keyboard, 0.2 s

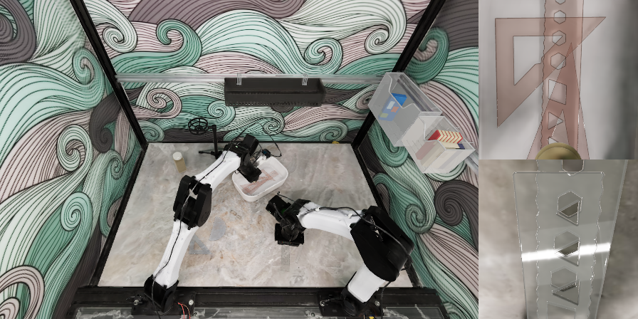R 177 869 320, 1 100 -1, 99 -1 -13, 30. L 64 808 589, 34 91 23, 60 -3 -80, 25. Camera 884, 0 76 65, 100 0 0

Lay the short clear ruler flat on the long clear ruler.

R> x2 L> f12 w2 x2
